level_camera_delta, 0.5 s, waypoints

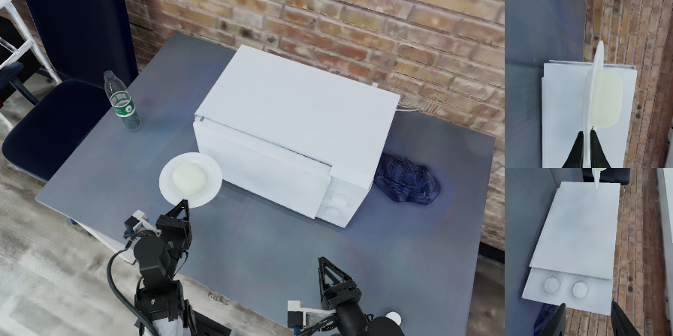R 148 748 183, -34 17 93, -10 -98 14, 40. L -163 787 341, 16 19 97, 2 -98 19, 5. Camera 971, 0 87 49, 100 0 0

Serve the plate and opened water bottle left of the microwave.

R497511499495498503501 L440523547500483501495
